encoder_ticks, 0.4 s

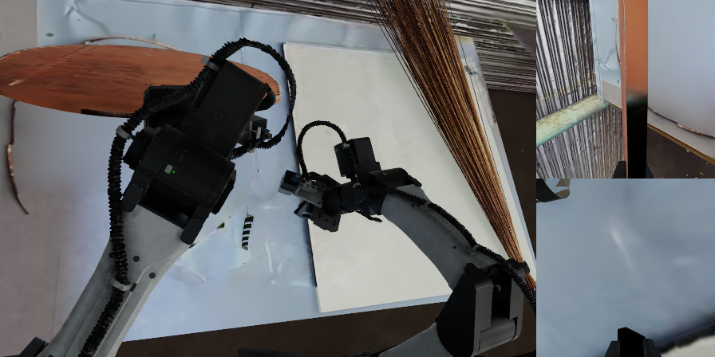R joints 9 107 71 -48 -15 -56, 344 -204 39, 6 26 -96, 91 -41 -5, 15. L joints -31 111 137 -81 -23 62, 410 125 340, 66 6 -75, -75 -4 -66, 7. Camera 147 203 871, 29 -36 -89, -11 -93 34
2147,3265,2853,1504,1883,1413,15,1693,3313,3609,1130,1786,2756,7

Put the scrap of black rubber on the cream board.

2029,3243,2875,1436,1828,1180,10,1693,3313,3609,1130,1786,2756,0
